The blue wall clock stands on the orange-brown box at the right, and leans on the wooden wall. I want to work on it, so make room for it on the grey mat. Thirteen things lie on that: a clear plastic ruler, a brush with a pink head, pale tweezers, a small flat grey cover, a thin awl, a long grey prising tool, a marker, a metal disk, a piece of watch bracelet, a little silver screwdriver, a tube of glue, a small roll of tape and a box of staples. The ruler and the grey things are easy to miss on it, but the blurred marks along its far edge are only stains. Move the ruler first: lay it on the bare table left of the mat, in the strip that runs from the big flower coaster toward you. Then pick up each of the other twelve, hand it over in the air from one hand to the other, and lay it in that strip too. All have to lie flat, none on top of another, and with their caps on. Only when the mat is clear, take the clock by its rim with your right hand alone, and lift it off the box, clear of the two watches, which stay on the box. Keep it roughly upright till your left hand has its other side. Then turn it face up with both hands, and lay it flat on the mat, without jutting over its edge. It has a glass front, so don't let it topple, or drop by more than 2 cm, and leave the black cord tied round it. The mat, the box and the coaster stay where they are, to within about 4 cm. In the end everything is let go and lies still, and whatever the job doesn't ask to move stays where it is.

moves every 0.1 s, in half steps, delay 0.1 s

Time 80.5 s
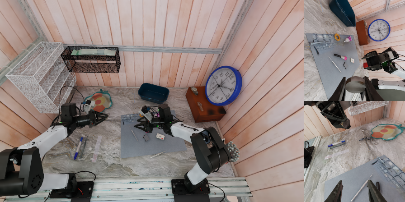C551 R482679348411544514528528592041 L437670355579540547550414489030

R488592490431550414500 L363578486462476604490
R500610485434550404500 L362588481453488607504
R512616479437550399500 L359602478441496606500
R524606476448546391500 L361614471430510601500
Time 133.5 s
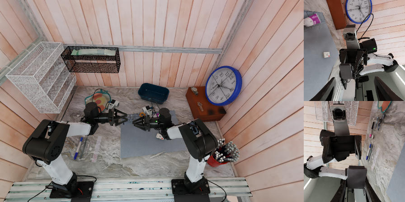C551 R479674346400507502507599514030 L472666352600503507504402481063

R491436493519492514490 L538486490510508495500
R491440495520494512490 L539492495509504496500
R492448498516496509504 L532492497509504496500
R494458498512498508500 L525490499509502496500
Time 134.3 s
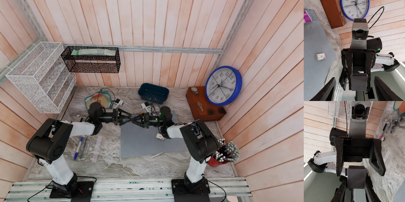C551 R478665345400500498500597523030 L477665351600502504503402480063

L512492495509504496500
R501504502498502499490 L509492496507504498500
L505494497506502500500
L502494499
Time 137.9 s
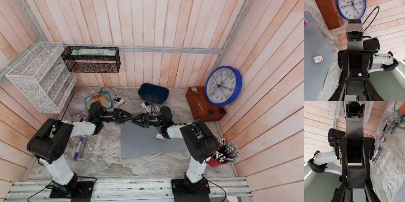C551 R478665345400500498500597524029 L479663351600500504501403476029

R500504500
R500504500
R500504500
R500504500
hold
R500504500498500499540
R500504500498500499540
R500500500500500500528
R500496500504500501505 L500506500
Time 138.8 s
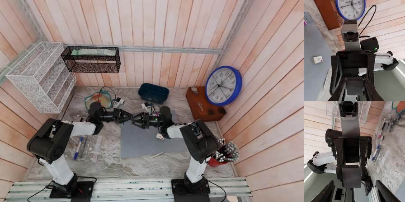C551 R478666345400502498501598521071 L479662351600500503501403475029

R500494500 L500506500
R500494500506500502500 L500506500
R500494500506500502500 L500504500
R500494500506500502500 L500504500
R516494502506500502500 L479506500
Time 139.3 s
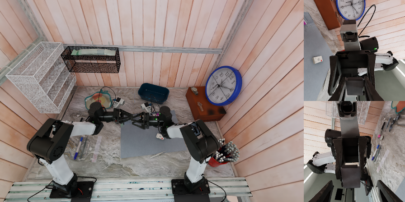C551 R478666345400502498501598521072 L479662351600500503501403475029

R534494505506500502500 L460506501
R559502521512508495500 L426508510496490507490
R579506537518516487500 L398508521496476515490
R573512558529520471500 L387508532495464526490
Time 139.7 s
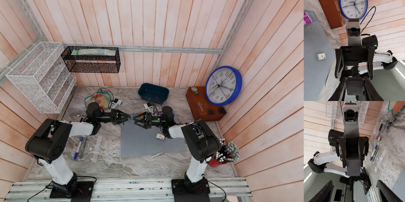C551 R484668349400504503505597523072 L470665353600503508505402479029

R559524569532520459500 L390516535492460535490
R537540581535518441500 L398540544487458546490
R527560587535518429500 L401556555482456555490
R521578585535510414500 L402566559477458573490
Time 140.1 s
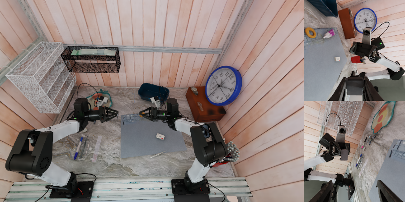C551 R491668364405526519532584544072 L452667362592525531531406485029

R519598585532504401500 L401572557475458587490
R517618578526492393500 L403580555469468599490
R513624562522482388500 L400602551462474605504
R512626547515468388500 L400622544452486611490
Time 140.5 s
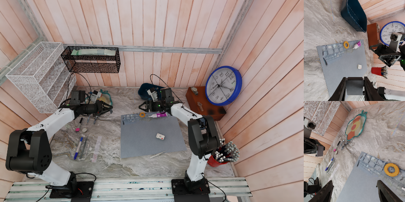C551 R490680381426562526563551558072 L440674375565564541570428500029

R518626538511460389500 L399626534447496612493
R524626524504450391500 L410624522441510610493
R531624507497442393500 L415620513438520607493
R535604485490444405500 L423622501441524591490
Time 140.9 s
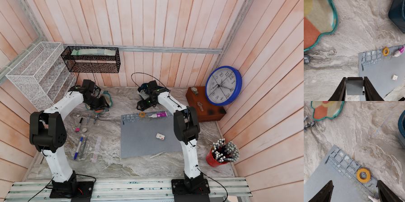C551 R488694391454586521565516574072 L431689385531592525594466508029

R538584467486448419500 L429622488443524577490
R541552458483464443500 L440608470455516554504
R539528459483478464500 L454588470470508533500
R531514465485490479500 L469556470482504520490
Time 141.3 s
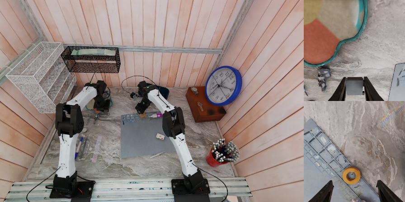C551 R491703390479597512550500586072 L424708386504600502600496502029

R522510473489496487500 L481540480490502512490
R514510481490498491500 L485536487491500508504
R511510482491498493500 L489532488492498506500
R506508485493500496500 L490524491494498507490
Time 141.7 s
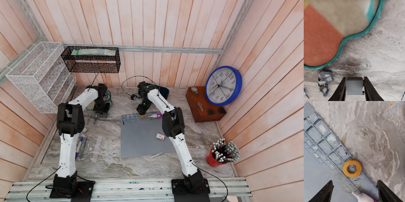C551 R493703388482598510549500587072 L423710385502600501600498500029

R503508490 L491522489492498506490
R502508494 L489522487492498506490
R501506496 L489522487492498506504
R499506498 L489520487492498506500
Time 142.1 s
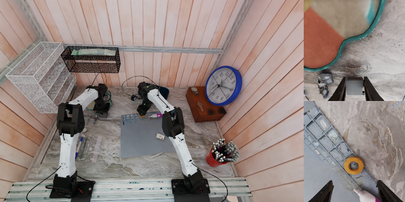C551 R493703387484598508549501587072 L423711386502600502600498500029

R498504499 L491518487493498504490
L495514490493498502490
L496506491
L498500493
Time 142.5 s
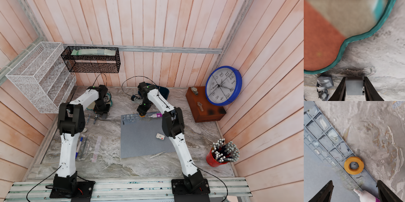C551 R493703387484598508549502587072 L422713385500600499600500500029

L499496498
L499496498
hold
hold
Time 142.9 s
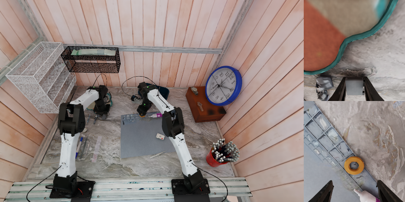C551 R494704387484598507549502587072 L422713384500600499600500500029

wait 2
L501496502
L501496502
L501496502
L501496502
R496514501 L501496502502500501514
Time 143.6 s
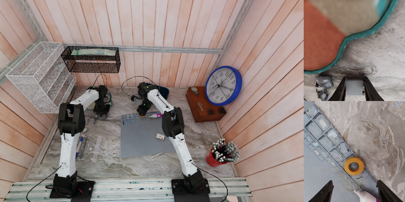C551 R493704387484598508549502587072 L422713384500600498600500501029

R491528502 L501494502502500501511
R489540503 L501494502502500501507
R488544505 L499494502
R490534507 L499486502
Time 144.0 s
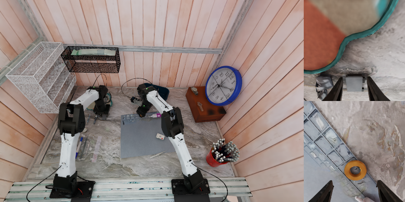C551 R492710386484599506549503587072 L422713384500600498600500501040

R493524510 L499478502
R495514511 L499458502
R495508509 L500442506
R496506505 L500440506
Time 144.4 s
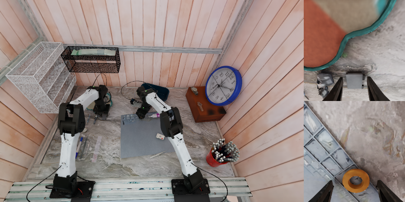C551 R491713387484598507549502587072 L422709385500600498600500501040

R499504504 L499444502
R499504502 L497454495
L497456495
R499502502 L499458498
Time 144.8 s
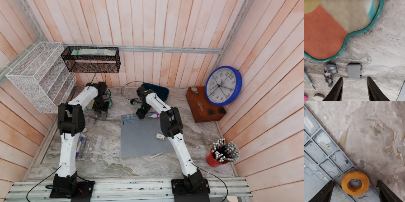C551 R491714387484598507549502587072 L422705384500600498600500501040

R499502502 L500460500
R499504504 L500460500
R499504504 L499460502
R499504504 L499462502
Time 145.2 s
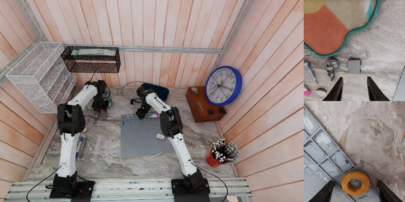C551 R491714387484598507549502587072 L422701384500600497600500501040

R499504504 L499468502
R499504504 L500478500
R497504503 L500484500
R499504504 L499484502
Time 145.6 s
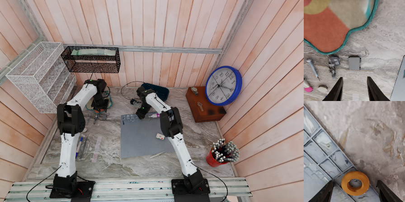C551 R491714387484598507549502587072 L422700384500600497600500501040

R499504504 L499484502
R499504504 L499484502
R499504502 L499484504
R499504502 L499484504
R499504504 L499484504
R499504504 L501486502
R498504501 L501490502
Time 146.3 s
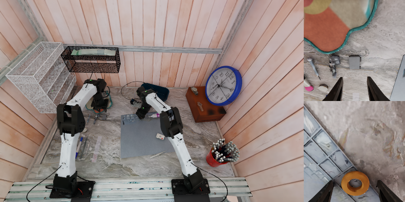C551 R491714387484598507549502587072 L422699384500600498600500501040

R499504502 L499494502
R499504502
R499504502
R499504502
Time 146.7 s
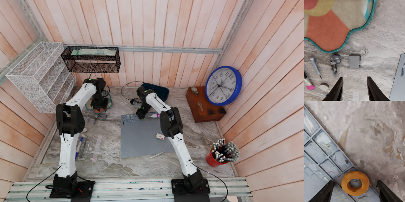C551 R491714387484598507549502587072 L422698385500600499600500501040

R499504502
R498504501
R498504501
R499504502
R499504502
R499504502
R499504502502498501465 L500504500498500499539
R499502502502498501465 L500504500498500499539
R500500500500500500480 L500500500500500500521
R500500500500500500494 L500500500
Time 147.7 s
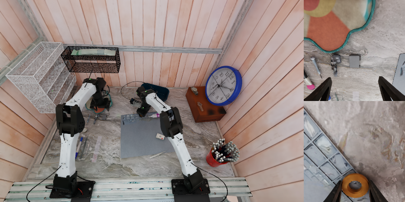C551 R490714388482598508549502587043 L422697385500600500600500501078

R500500500500500500494
R500500500500500500494
R500500500500500500504
L500504500
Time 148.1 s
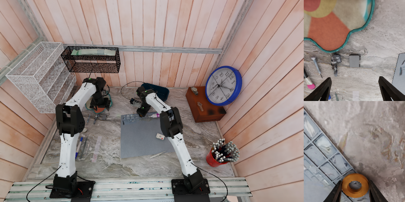C551 R490714388482598508549502587043 L422697385500600500600500501078

L500504500
R503472497499500498500 L503498497509502490500
R505444491 L507494490517504478500
R503414482499516510500 L518466472534510460500
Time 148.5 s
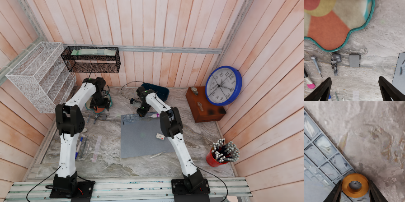C551 R490714389482598509549501587043 L422698382501600498600499500078

R506384464498530522500 L529424477555512445500
R502358449495552546500 L543400475573518434500
R493330446495568567500 L560394478581524427500
R481322451497578584500 L577408472582534426500
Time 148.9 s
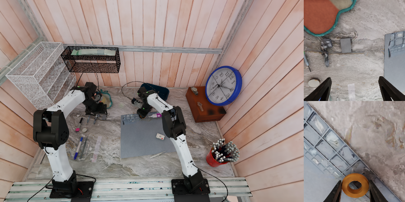C551 R491708379473596507564513576043 L425688369527594520596473493078

R474322461496580595500 L584418468580542425500
R472336459485576602500 L591422464579548427500
R468346453478570606500 L593416460581550429500
R463352446469560608500 L601412458584556432500
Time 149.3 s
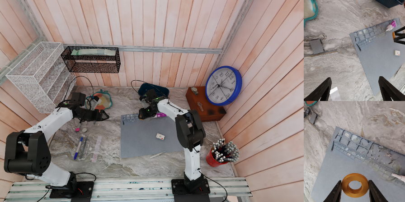C551 R489694369442580517577547543043 L436681359560570537580449467078

R463350441464550610500 L604408455585560435500
R461346439457538613500 L613412455584562441500
R462346437453528613500 L618414452582562445500
R459350438446514607500 L626418459579562450500
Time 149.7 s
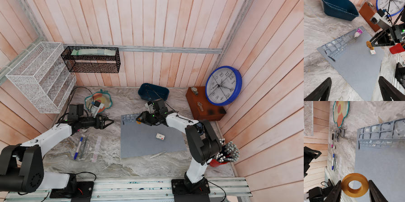C551 R485685356416551520553585506043 L451675351585538537552446434078

R457354438444502602500 L626424467577560456500
R459364453452490588500 L605440482569552462500
R460378464460484574500 L581454486561546468500
R471402479479484550500 L551460488546530478500
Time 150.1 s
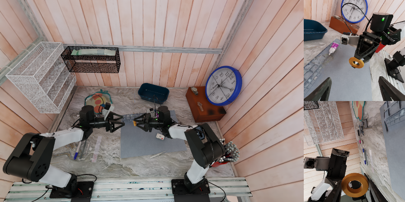C551 R479676350403517514513596474043 L468670349597513520524460412078

R486422484491488531500 L539462488535520485500
R497432489503492520500 L534460491528512489500
R500444492507496512500 L533472495521508491500
R500456494508498509500 L532486499514506494500
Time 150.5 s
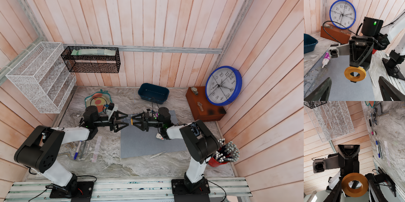C551 R477671348401507510503595468043 L474666348599506514515469406078

R502464494507498506500 L532494503510504495500
R502466494507498504500 L526492505509502496500
R501470496508498502500 L520490504509500496500
R501476498508500502500 L512490501509500496500
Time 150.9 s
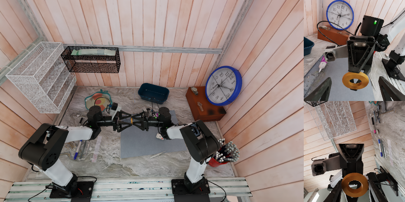C551 R478667348400504509501595470043 L478667348599506513514470406078

R500488500 L508494500507500496500
L504492499507502496500
R499502504 L504492499507502496500
L504494499507502496500
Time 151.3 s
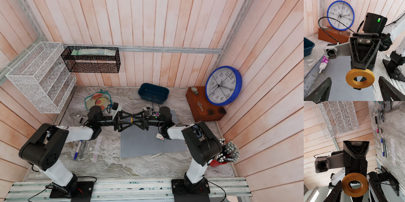C551 R478666347400504509501596471043 L478666349599506514515470406078

L504494499507502496500
L504494499507502498500
L502494499507502498500
L502496499
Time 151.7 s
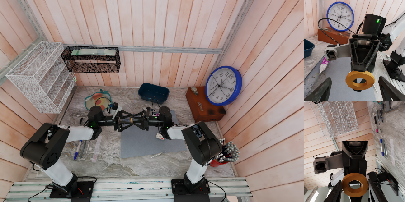C551 R478666348400504509502596471043 L479666349599504514514472405078

hold
hold
hold
hold
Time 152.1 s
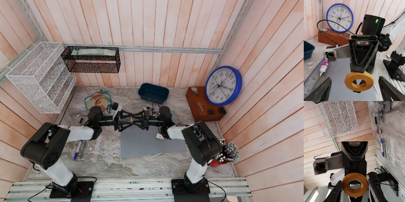C551 R477666348400504509502596471043 L479666349599504514514473405078

L499500498498500499460
L499500498498500499460
L501500498500500500477
L497502503499498502493
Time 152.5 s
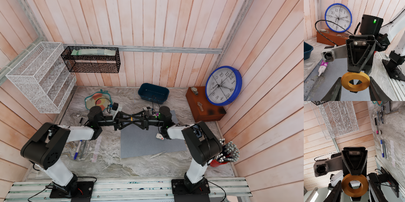C551 R478666348401504510501596471043 L479665348599503512512473404043

L497502503499498502494
L497502503498498501494
L499502504498498501504
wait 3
R499500498500498500516
R499498498500498500516
